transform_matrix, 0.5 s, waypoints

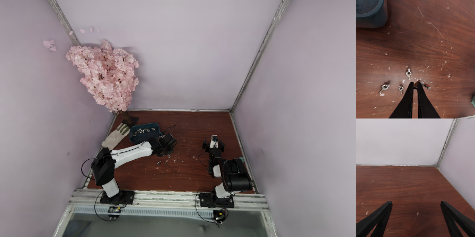R 363 -318 111, 97 -13 -22, -12 -99 7, 93. L 282 6 109, 38 -15 -91, 17 -96 23, 9. Camera -101 -86 930, 63 3 -77, 3 -100 -1
right matrix: 0.232 -0.119 0.965 0.363 0.045 -0.990 -0.133 -0.318 0.972 0.074 -0.224 0.111; gripper: 0.093
left matrix: 0.909 0.165 0.382 0.282 0.239 -0.959 -0.154 0.006 0.341 0.231 -0.911 0.109; gripper: 0.009

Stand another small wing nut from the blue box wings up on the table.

left matrix: 0.941 -0.073 0.329 0.226 0.022 -0.961 -0.276 -0.062 0.336 0.267 -0.903 0.068; gripper: 0.000
